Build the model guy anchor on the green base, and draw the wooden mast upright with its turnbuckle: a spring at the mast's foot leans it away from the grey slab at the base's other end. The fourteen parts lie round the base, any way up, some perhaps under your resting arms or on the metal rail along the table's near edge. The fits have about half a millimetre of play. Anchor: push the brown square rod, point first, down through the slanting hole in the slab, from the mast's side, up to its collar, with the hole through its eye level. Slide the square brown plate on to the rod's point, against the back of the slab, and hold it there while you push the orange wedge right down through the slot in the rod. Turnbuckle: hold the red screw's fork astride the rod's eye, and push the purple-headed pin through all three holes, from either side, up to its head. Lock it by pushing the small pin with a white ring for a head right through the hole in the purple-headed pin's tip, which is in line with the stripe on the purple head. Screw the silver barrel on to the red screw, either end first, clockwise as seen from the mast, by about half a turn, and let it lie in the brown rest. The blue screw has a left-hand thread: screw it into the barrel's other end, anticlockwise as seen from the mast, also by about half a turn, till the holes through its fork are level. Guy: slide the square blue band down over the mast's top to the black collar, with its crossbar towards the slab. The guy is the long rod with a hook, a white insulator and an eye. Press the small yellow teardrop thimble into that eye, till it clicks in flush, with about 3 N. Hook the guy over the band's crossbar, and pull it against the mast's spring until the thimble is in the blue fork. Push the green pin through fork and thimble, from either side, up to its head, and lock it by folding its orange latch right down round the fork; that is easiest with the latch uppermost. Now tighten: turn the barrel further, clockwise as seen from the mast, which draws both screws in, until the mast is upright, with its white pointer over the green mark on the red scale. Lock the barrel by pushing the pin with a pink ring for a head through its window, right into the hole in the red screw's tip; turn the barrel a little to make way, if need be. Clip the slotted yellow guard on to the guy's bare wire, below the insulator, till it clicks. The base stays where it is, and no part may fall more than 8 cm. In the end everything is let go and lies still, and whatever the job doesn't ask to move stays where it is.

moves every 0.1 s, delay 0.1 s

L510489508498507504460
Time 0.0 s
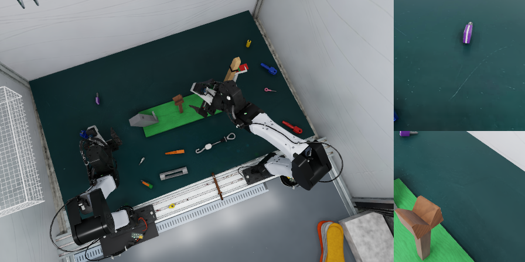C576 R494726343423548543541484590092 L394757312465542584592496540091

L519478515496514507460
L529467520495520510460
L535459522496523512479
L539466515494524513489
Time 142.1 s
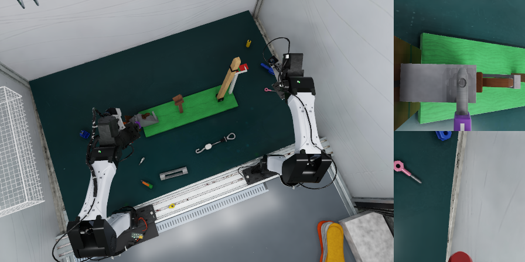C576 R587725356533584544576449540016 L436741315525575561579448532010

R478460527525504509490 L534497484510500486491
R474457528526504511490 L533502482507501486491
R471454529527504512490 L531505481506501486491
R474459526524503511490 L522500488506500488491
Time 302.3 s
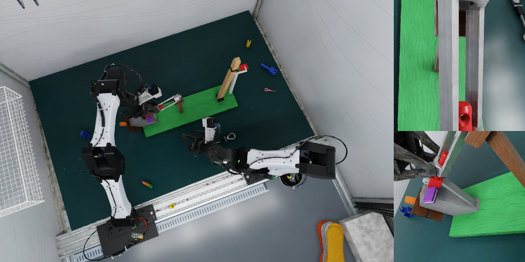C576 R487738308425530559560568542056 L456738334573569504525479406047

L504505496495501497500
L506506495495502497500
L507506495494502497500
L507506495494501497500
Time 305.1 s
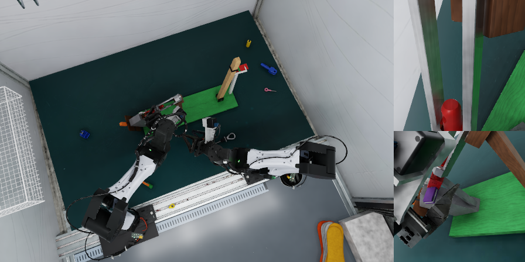C576 R487738308425530559560569542056 L458740331479543588549582471063

L497495509517485504500
L499495507514488502500
L501497504509492501500
L503500502506496501500
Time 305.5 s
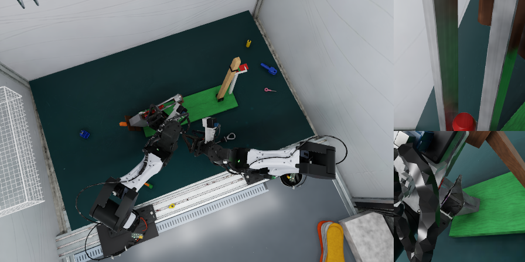C576 R487738308425530559560569542056 L457739333465530589548587490063

L505502502503498500500
L506504502
L507507501
L507507501
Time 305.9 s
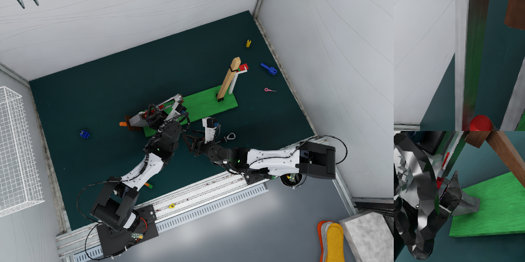C576 R487738308425530559560569542056 L456738334462526589548588494063

L507507501
L508507501
L508507501
L508507501
L508507501
L508507501
L508507501
L507506502
L504503502
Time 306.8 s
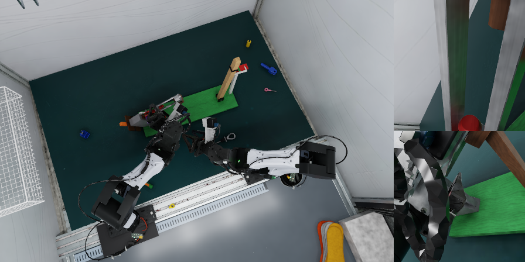C576 R487738308425530559560569542056 L457739333462527589547588493063

L501499502
L501497502
L501497502
L501498501
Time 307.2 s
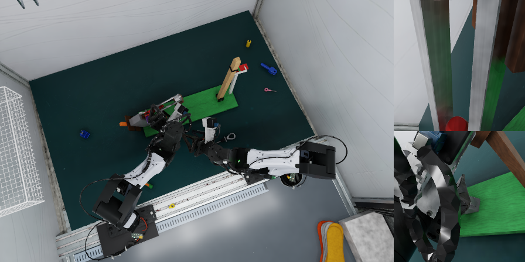C576 R487738308425530559560569542056 L457740333462527589547588493063

L501498501
L501498501
L501498501
L501498501
L501498501
L501498501
L501498501
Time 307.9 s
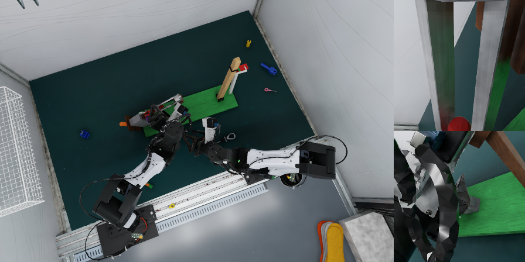C576 R487738308425530559560569542056 L457740334462527589547588494063

L501498501
L500498501
L500499501
L503497501
L505495501502501500500
L505495501
L503496502
L501497502
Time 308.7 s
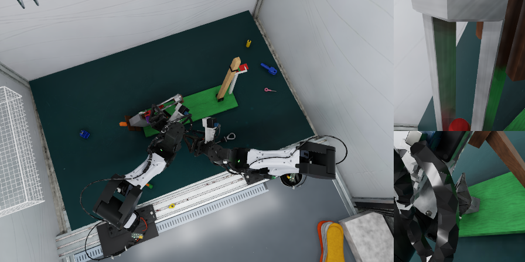C576 R487738308425530559560569542056 L459739333463526589548588495063

L500498501
hold
hold
hold
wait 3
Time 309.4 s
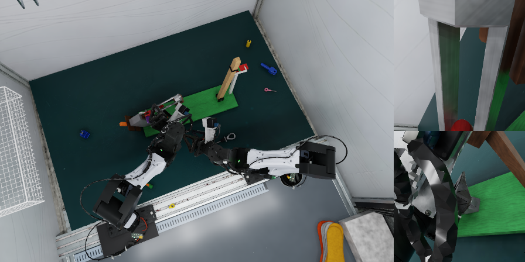C576 R487738308425530559560569542056 L459739333463525589548588495063

hold
hold
L500499501500500500460
L500499501500500499460
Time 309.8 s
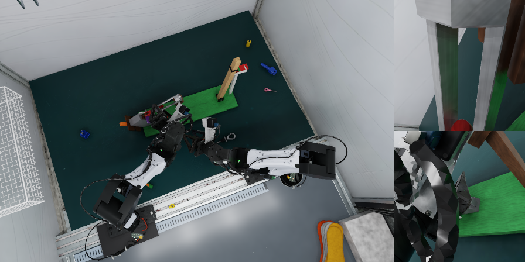C576 R487738308425530559560569542056 L459739334463525589547588495054

L500499501500500499460
L500500500500500500472
L500500501500500500472
L500500501500500500472
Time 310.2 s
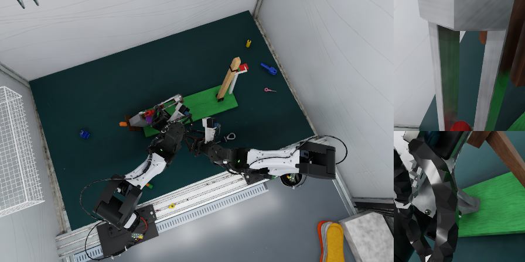C576 R487738308425530559560569542056 L459738334463525589547588495028

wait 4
L498500501493503497490
L497501501486506495490
L499501500481510493490
L499502498477513492490
L499503497476514491490
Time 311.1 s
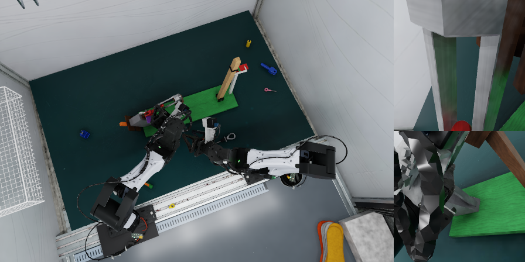C576 R487738308425530559560569542056 L459738334467535587549585484028

L499503497475514491490
L499503497475515492490
L500503497475515492490
L499503496476516493490
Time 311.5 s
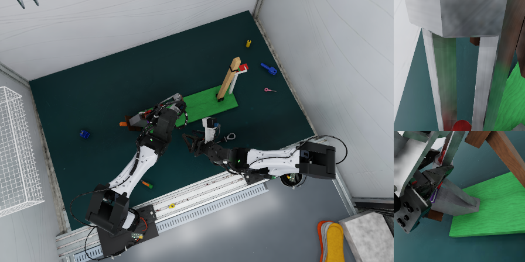C576 R487738308425530559560569542056 L459738334481558579554574459028

L499503496477515493490
L499503496477514492490
L499503496477513492490
L499504495477512491490
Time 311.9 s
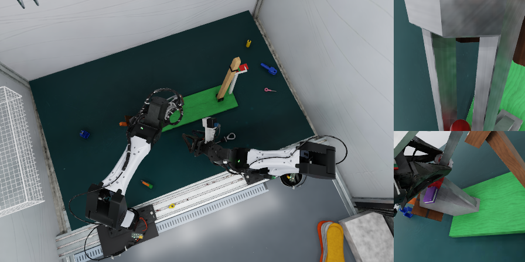C576 R487738308425530559560569542056 L458738334495576565551557436028

L500504495478512491490
L499503495478512491490
L499503494478512491490
L499503494478512491490
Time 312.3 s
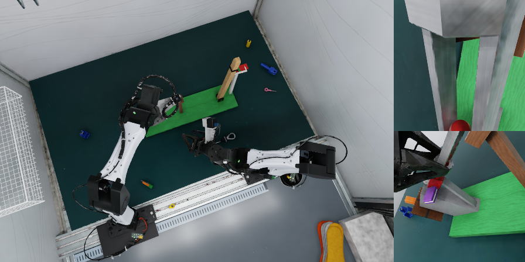C576 R487738308425530559560569542056 L458739335508589545547536419028

L499503493478513492490
L499503493478513492490
L499504492478514492490
L499504493485511494490
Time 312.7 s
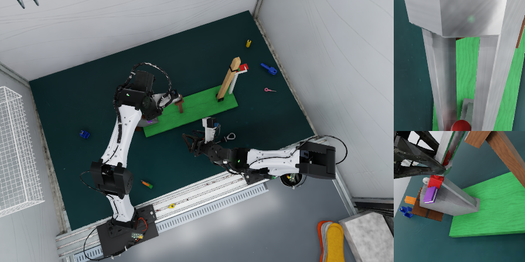C576 R487738308425530559560569542056 L458738335520596522541512410028

L499504493492508496490
L499504494497506499490
L498504495497503499490
L498504495497501499490
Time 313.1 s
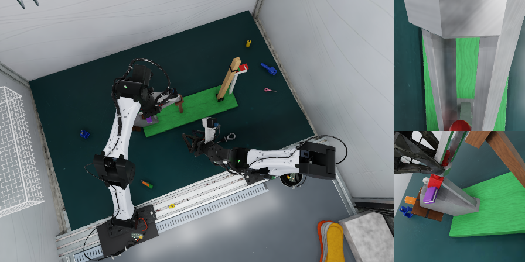C576 R487738308425530559560569542056 L458738335524596513534505406028

L498503495497500499490
L498503495497500499490
L498503495497500499490
L498503495497500499490
L498503495497500499490
L498503495497500499490
L498503495497500499490
